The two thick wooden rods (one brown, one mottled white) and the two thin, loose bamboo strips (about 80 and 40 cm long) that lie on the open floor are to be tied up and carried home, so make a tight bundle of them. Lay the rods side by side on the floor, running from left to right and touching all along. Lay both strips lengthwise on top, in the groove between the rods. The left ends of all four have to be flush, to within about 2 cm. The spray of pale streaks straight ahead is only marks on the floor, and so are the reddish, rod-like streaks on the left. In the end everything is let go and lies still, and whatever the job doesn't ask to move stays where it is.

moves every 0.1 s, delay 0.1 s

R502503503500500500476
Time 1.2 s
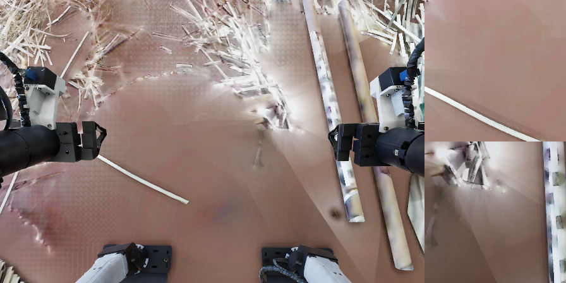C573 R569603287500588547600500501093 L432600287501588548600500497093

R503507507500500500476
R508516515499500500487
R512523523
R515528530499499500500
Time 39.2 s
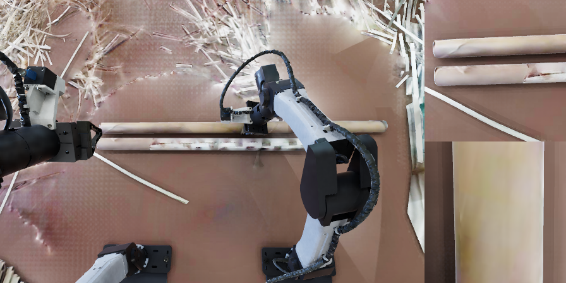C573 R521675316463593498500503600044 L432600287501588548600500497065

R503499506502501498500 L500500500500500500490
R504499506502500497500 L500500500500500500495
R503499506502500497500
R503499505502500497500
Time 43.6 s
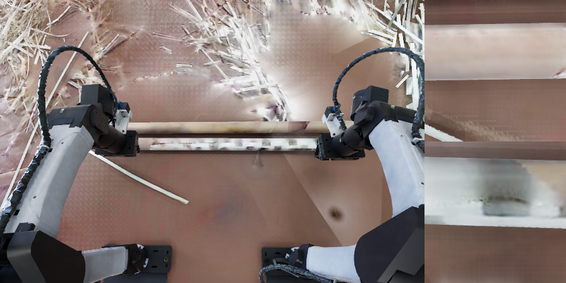C573 R581660290498600498600502501048 L435655292501600503600499499045

R504494500502502498500 L501507493495500500500
R503494501502501498500 L501506493495500500500
R503494501502501498500 L501506493495500500500
R503494501502500498500 L501505493496500500500
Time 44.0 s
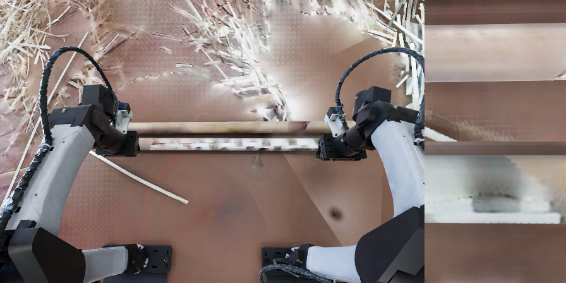C573 R581660289498600497600502499048 L435656292501600502600499499045

R502494501502500498500 L501504493496500500500
R502494501 L501502493497500501500
R502495501 L501502494
R501496501 L500502495
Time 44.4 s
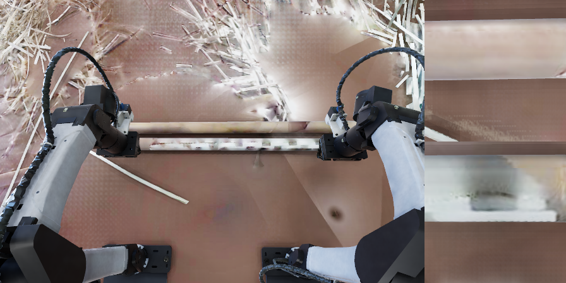C573 R582659289499600498600501499048 L435656291501600500600499499045

L499501497
hold
hold
hold
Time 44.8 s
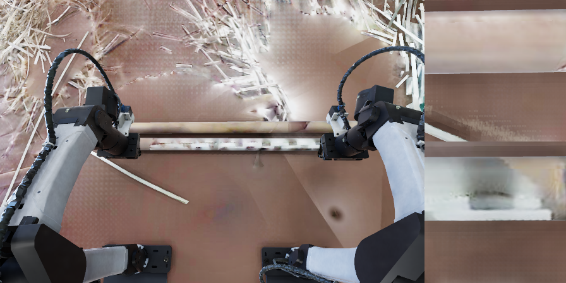C573 R582659290499600499600501499048 L435657290500600498600500499045

R500504500 L499504501
R500509500 L499508501
R500520500 L499518502
R500531500 L499527505
R499540499 L499533508
R499543501 L499534512504499500500
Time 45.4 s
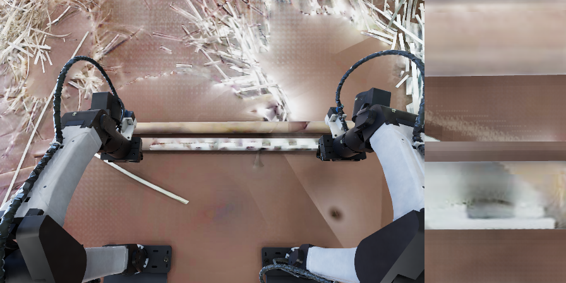C573 R582662290500600500600500499048 L435663288501600495600499499045

R500536502 L499522514505499500500
R500530507 L499514520506499500500
R500524512 L499509524506500500500
R499520515 L499506525505500500500
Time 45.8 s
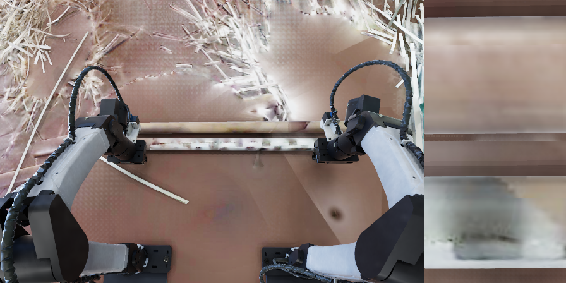C573 R582669290500600500600500499048 L435671289501600495600499500045

R499516516 L499501527505500500500
R499510517 L499496527506500500500
R497508515 L500494525506500500500
R496509512 L500495521504500500500
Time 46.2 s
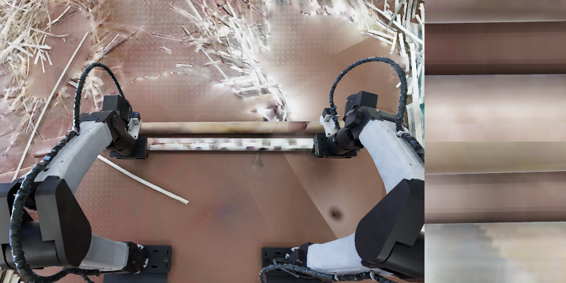C573 R583672295500600500600500498048 L435673293501600495600499500045

R496510511 L501496519504500500500
R496511510 L501496518503500500500
R496511509 L501496516503500500500
R495510508 L501495516
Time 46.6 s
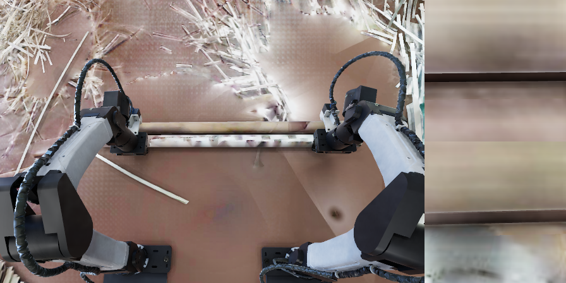C573 R584671298500600501600500498048 L435673296500600496600500501045

R495510506 L501495513
R495510503 L501496511
R495511501498498501500 L501496509
R495511500498498501500 L501496508
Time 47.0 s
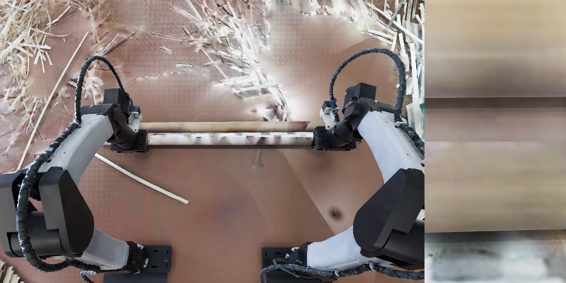C573 R584671300500600501600500498048 L435673298500600497600500501045

R495511500498498501500 L501496508
R495511500498498501500 L501496508
R496510500 L501496508
R497508499 L500498507
R499504500 L500499505
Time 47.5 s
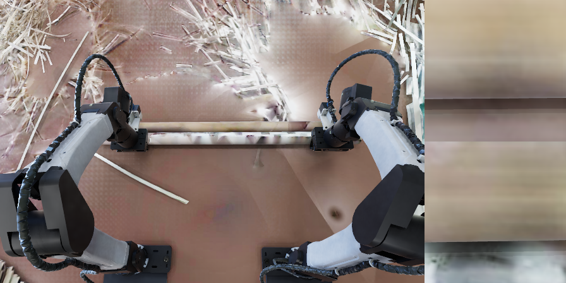C573 R583673300500600499600500499048 L435673299500600497600500501045

R499502500 L500499504
R499502500 L500500504
R499502500 L500500504
L500500504
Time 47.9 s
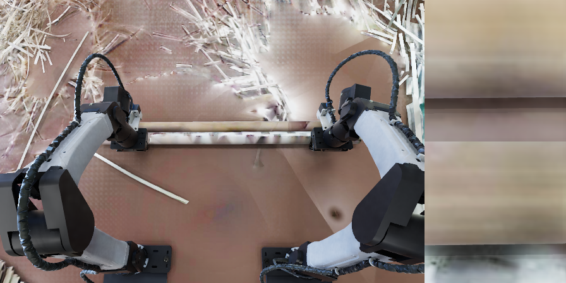C573 R583674299500600499600500499048 L435672299500600497600500501045

L500500503
L500500502
hold
hold
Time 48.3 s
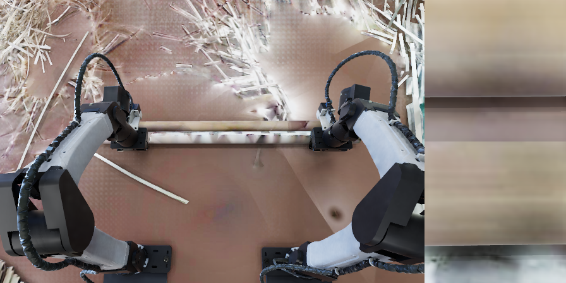C573 R583674300500600500600500499048 L435672300500600498600500501045

R499500497
R499500497 L500500498
R499500497 L500500498
R499500498 L500500498
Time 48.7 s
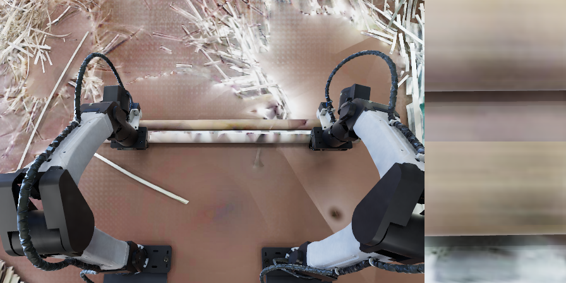C573 R583674300500600500600500499048 L435672300500600499600500501045

L500500498
L500500498
L500500498
R500497494499500500491 L500499496499500500494
R500495490499500500491 L500498494499500500494
R504487484499500500495 L500494489
R508476481 L499491485
R515462484 L497485481
